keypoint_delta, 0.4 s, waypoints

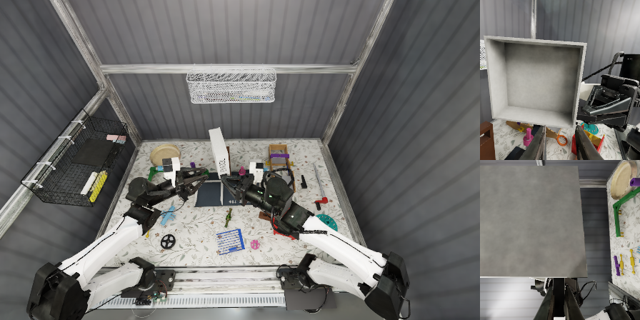R -51 544 354, -86 1 51, 1 100 -2, 10. L -126 537 374, 91 -19 37, 36 -9 -93, 27. Camera 894, -1 78 63, 100 1 0

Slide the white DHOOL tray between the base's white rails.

R499495500502505500501485501 L510485499500491484509484478
